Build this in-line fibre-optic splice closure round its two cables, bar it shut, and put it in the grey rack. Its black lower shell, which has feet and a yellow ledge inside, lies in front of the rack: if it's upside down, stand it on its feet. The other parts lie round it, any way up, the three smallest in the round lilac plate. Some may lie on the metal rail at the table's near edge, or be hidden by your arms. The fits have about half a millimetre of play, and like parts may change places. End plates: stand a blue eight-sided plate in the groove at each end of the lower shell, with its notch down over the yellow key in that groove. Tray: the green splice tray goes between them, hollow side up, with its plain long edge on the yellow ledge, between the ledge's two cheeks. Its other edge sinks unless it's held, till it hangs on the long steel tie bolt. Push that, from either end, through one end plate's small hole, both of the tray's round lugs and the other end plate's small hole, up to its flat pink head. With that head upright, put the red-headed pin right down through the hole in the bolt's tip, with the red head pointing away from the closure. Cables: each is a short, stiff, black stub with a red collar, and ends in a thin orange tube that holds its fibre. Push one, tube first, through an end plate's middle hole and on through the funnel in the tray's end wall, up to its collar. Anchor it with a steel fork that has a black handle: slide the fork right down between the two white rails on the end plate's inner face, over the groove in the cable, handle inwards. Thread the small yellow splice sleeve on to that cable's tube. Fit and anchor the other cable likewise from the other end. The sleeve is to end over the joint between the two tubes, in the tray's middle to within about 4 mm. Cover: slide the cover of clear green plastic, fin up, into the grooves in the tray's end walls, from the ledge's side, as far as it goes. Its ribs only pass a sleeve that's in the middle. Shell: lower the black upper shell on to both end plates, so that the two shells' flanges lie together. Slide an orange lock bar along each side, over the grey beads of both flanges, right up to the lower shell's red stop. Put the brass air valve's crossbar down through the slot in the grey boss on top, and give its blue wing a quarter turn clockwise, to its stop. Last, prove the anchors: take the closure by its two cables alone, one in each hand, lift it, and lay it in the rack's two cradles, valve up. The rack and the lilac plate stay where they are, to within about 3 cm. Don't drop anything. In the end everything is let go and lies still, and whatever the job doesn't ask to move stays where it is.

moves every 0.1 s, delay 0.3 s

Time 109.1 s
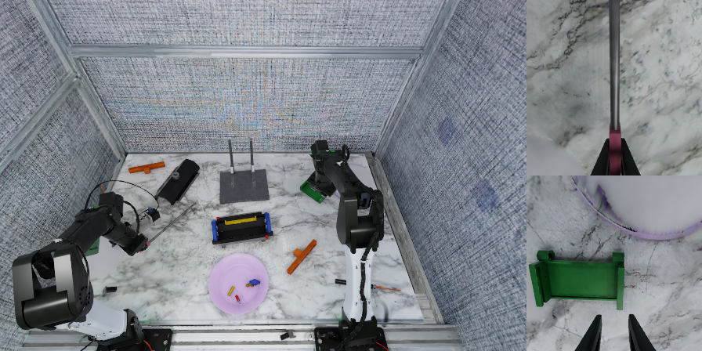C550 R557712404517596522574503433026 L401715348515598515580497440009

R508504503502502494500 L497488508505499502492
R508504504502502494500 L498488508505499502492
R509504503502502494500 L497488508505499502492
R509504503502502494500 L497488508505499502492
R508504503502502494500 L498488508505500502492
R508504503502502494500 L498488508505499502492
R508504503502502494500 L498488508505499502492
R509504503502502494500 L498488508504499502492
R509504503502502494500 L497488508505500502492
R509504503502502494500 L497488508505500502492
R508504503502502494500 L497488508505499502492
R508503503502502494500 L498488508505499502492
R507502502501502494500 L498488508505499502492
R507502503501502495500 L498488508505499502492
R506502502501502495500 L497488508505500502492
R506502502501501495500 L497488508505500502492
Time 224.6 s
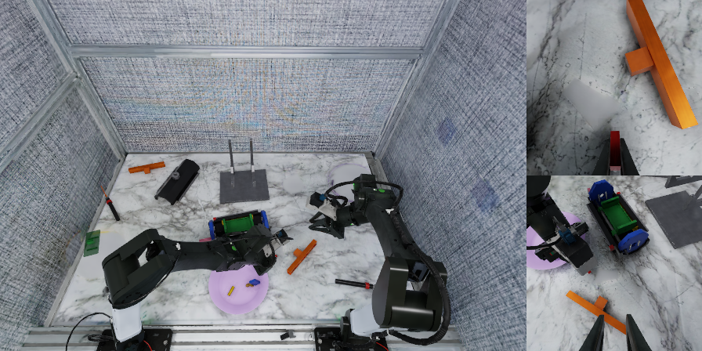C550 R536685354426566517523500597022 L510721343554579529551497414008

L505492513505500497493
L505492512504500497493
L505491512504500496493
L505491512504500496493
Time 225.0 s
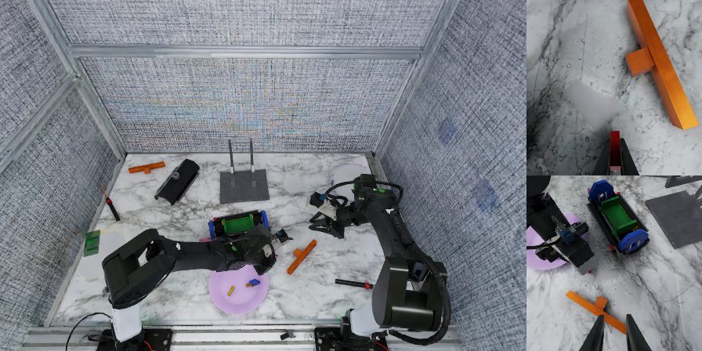C550 R536685354426566517523500597022 L510721343554579530551498414008

L505492512505499497493
L505492513505499497493
L505492513505499497493
L505491512504500496493
L505491512504500496493
L506491512504500496493
L505492512505500497493
L505492512505500497493
L505492512505500497493
L505491512504500496493
L505491512504500496493
L505492511504499497493
L505493510504499497493
L505493509504500497493
L505493508503500497493
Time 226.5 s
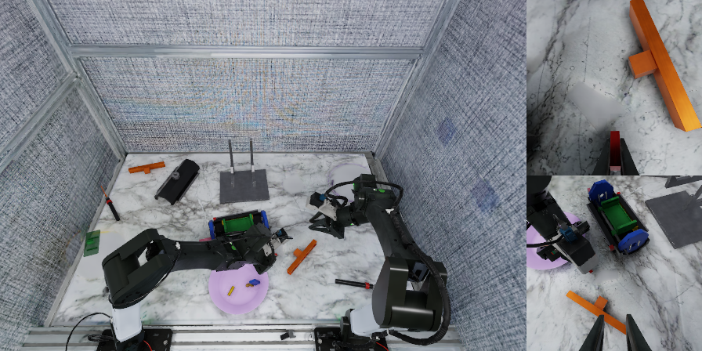C550 R536685354426566517523500597022 L510721344554578531552498414008

L504494508503500498493
L504494507503500498493
L504494507503500498493
L504494507503500498493
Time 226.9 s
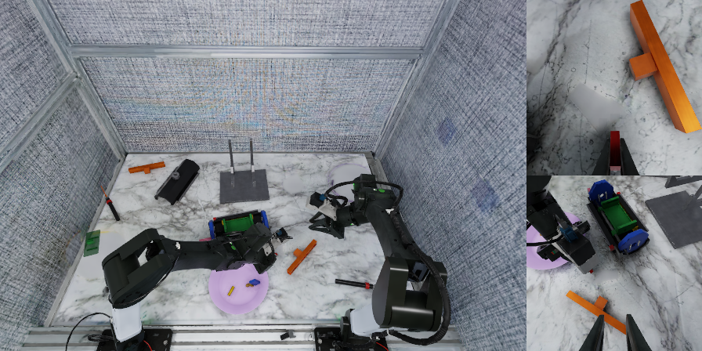C550 R536685354426566517523500597022 L510721344554578531551498414008

L504494507503500498493
L504494507503500498493
L504494507502500498493
L504495506
L503495505
L504495504
L504494504
L504495504
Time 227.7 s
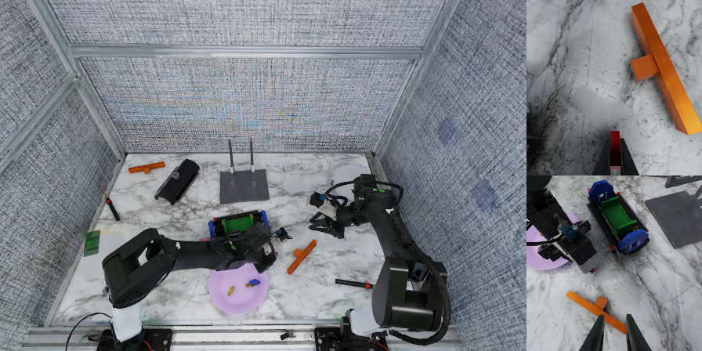C550 R536685354426566517523500597022 L510720345555577532551499414008

L504495504
L504495504
L504495504
L504495504
L504495504
L503495504
L502496503
L502497502
L502497502
L502497502
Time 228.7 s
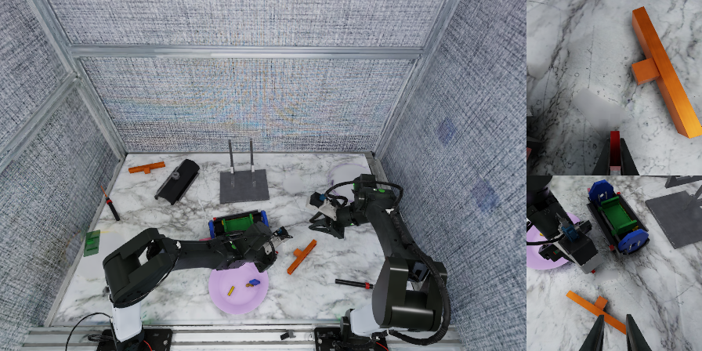C550 R536685354426566517523500597022 L511720346555577532551499414008

L502497502
L502497502
L502497501
L501498501
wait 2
L500502501
L500504501
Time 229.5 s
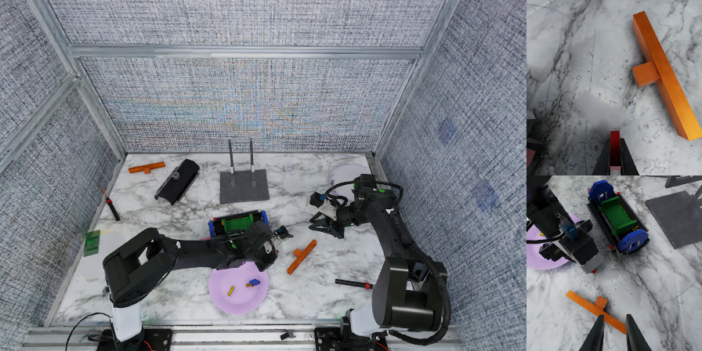C550 R536685354426566517523500597022 L511719346555576533552499414008

L500507501
L500508500
L499508500
L498508499
L498507499
L497506498
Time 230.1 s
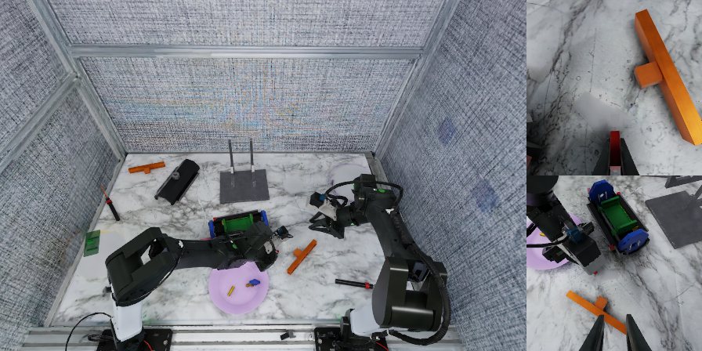C550 R536685354426566517523500597022 L512721347556576533552499414008

L496506497
L496506497
L496506497
L496506497
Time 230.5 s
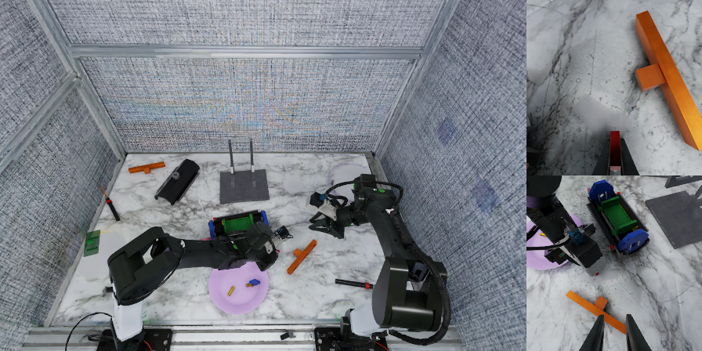C550 R536685354426566517523500597022 L512721347556576534552500414008

L495506497
L495506497
L495506497
L496506497
L496506496
L496506497
L496506496
L496506496
L496506496
L496506496
L496506496
L496505497
L497504498
L499502499
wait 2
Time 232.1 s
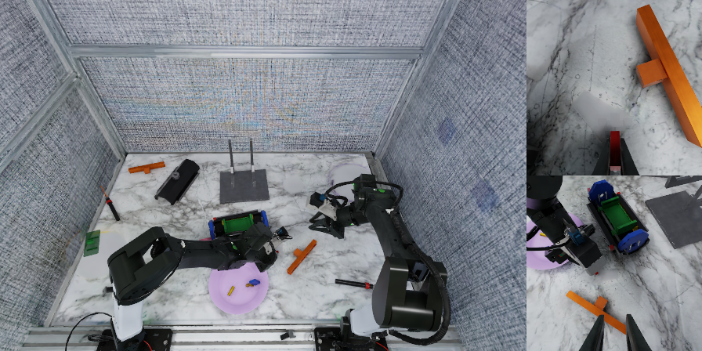C550 R536685354426566517523500597022 L511722347556576533552500414008

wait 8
R500500500500500500505 L500500501500500500514
R500500500500500500505 L500500502500500500513
L500499502500500500511
hold
L500488501
L500476501
